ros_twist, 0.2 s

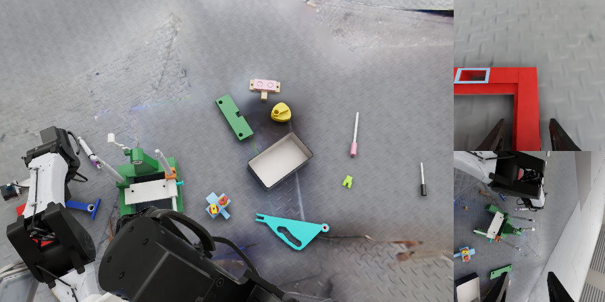R 244 39 453, 57 47 -67, 62 29 73, 42. L 489 375 23, -14 72 -68, 98 21 1, 49. Camera 165 -64 875, 34 -10 -93, -29 -96 0

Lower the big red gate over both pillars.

right_twist: {linear: {x: 0.000, y: 0.000, z: 0.000}, angular: {x: 0.00, y: 0.00, z: 0.00}}
right_gripper: {position: 0.043}
left_twist: {linear: {x: 0.000, y: 0.000, z: 0.000}, angular: {x: 0.00, y: 0.00, z: 0.00}}
left_gripper: {position: 0.046}
